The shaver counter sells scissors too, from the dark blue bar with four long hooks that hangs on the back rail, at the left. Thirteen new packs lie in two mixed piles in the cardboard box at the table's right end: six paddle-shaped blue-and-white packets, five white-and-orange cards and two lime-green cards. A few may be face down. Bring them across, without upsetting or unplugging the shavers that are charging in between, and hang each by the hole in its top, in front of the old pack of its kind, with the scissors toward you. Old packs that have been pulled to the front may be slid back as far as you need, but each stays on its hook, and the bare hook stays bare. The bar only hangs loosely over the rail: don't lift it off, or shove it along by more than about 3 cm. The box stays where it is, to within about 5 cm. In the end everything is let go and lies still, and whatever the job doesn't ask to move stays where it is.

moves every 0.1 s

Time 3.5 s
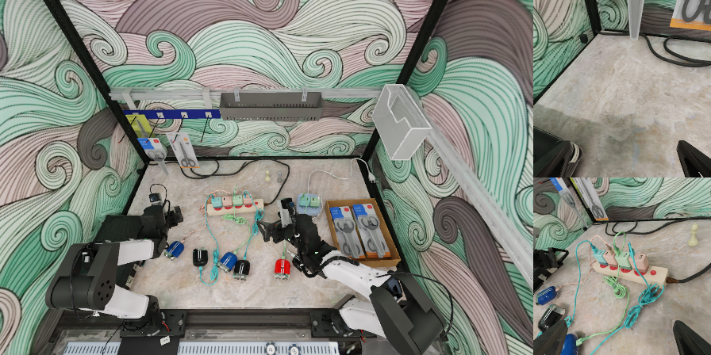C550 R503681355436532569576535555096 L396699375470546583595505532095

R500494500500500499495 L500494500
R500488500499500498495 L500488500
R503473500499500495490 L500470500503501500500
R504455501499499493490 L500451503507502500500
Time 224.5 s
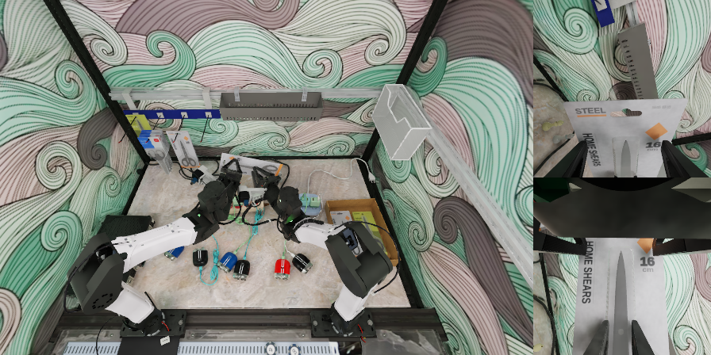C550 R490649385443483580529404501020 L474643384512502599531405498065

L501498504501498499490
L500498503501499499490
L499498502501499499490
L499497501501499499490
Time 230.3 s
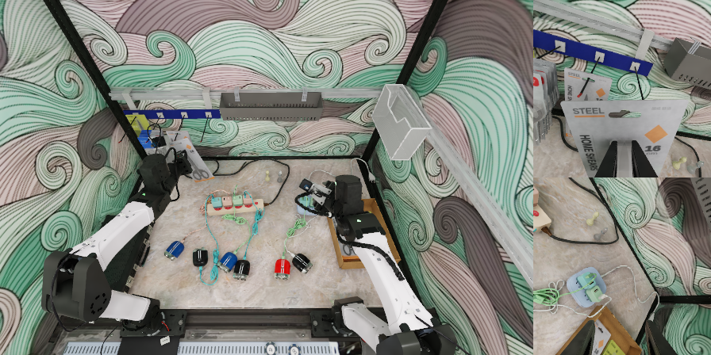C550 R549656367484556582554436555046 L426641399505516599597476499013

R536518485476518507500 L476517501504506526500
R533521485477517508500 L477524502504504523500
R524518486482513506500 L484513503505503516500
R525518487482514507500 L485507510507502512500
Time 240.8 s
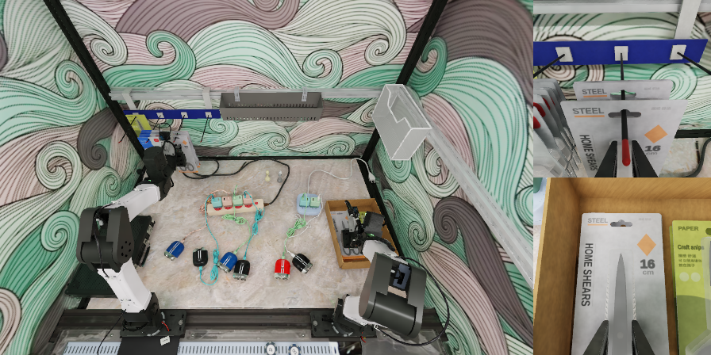C550 R582714353496583556600500506020 L412656425502514599600502498013

R501500499500500500490 L499502510
R501500499500500500495 L500502509
R500500499500500500495 L500502509501500500500
R499500499500500500495 L500501509
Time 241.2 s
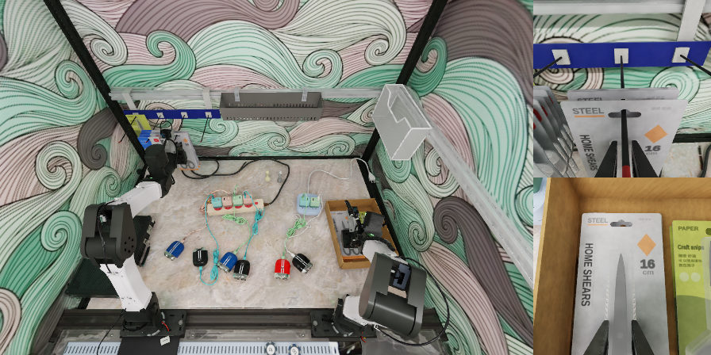C550 R582714353496583556600500506020 L412656428502514599600502498013

R499500499500500500505 L499502507
L500502504
L500502502
hold
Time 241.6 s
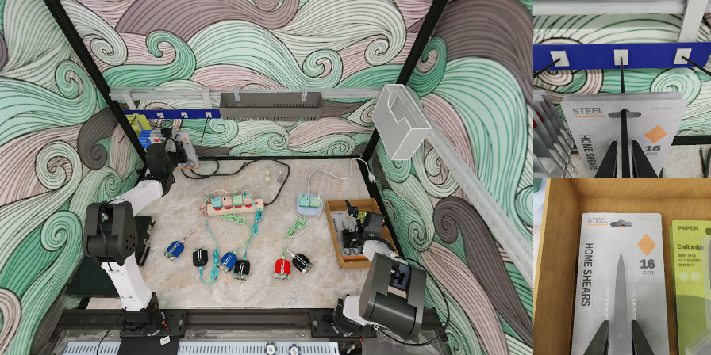C550 R582714353497583556600500506020 L412656429502513599600502498013

hold
hold
hold
hold
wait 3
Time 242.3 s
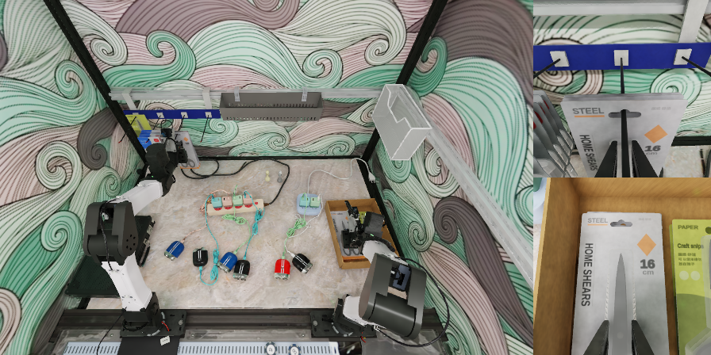C550 R582714353497583556600500506020 L412656429502513599600502498013

hold
hold
R500495500 L500501499499500500528
R500489500 L499501499499500500528
R500475501 L500501491500500500518
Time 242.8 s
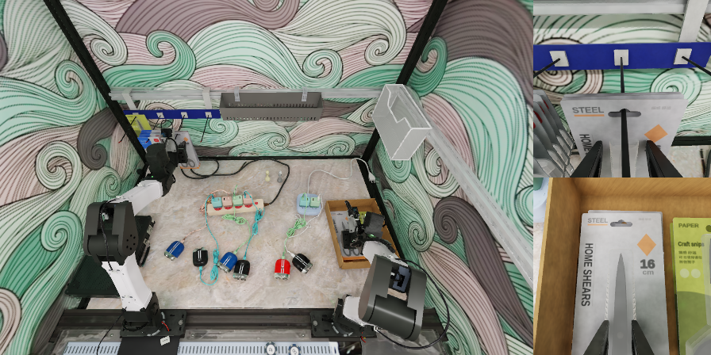C550 R581713352496583555600501506020 L412656429502513599600502498039

R500461503501499499500 L500501483
R502462506 L499501482
R499460505502498498500 L500493470
R495462501501496497500 L501479461505500499500
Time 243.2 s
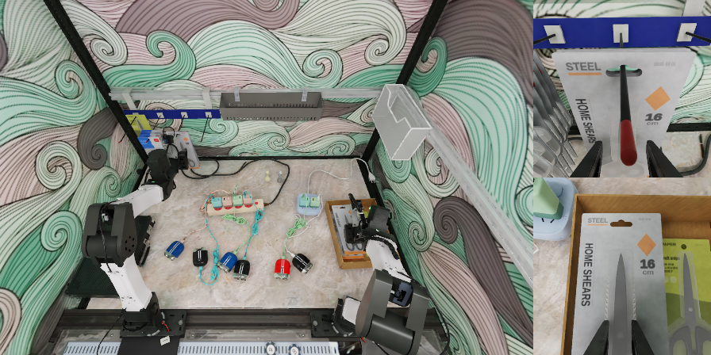C550 R582702354498582558600499506020 L412663424502519598600502498039

R494463500501495496500 L501474458506499499500
R492458504505492493500 L505471457507499496500
R490459505507490491500 L508474457507499494500
R490464505506490491500 L511481459505499493500
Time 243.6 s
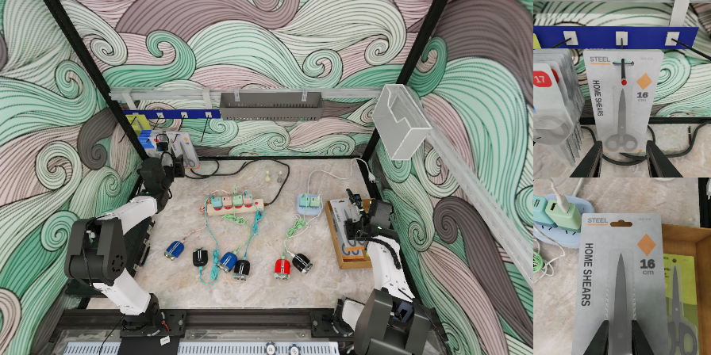C550 R580692354498579561599494512020 L412659413501517599600500499039

R489461507508489490500 L519480461505499488500
R489457509510488488500 L524479463506498484500
R490461508510489489500 L521481468505498484500
R489459509511489488500 L522481468505498482500
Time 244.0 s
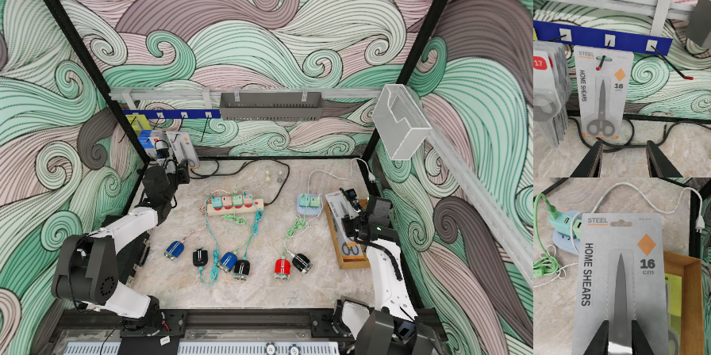C550 R575681355498574568596482523020 L421656402504514599599487498039

R488458510512488488500 L521481467505497480500
R489462509511490489500 L519484470504498482500
R486461511512489489500 L521484469503498480500
R483461512513488488500 L521485468503498478500
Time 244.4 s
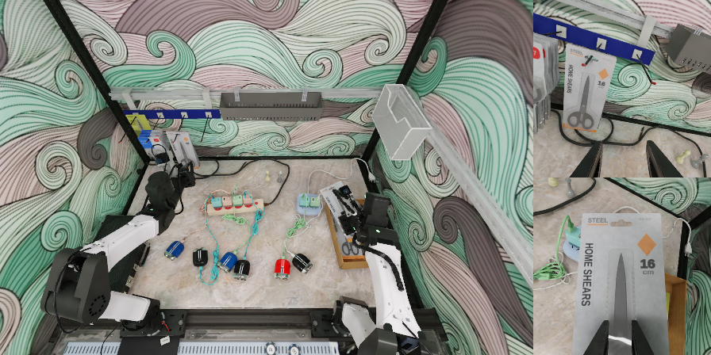C550 R572674356497568573591472530020 L428652395506511599596472497039

R485465512512489490500 L518490470501498481500
R482465514514488490500 L519491469500499480500
R479463517516487489500 L519492468500499479500
R480465517515488490500 L516496471499500482500
